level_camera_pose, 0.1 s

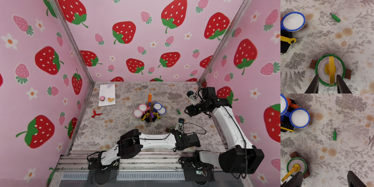R 339 681 410, -22 89 40, 90 2 44, 71. L 240 773 295, 18 71 68, 96 3 -29, 30. Camera 886, -1 78 63, 100 1 0
R585670352478589540590502544071 L560693324518571568596503471030

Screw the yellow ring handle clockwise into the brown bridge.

R585670352478589540590502544072 L550684325520572567596500471029
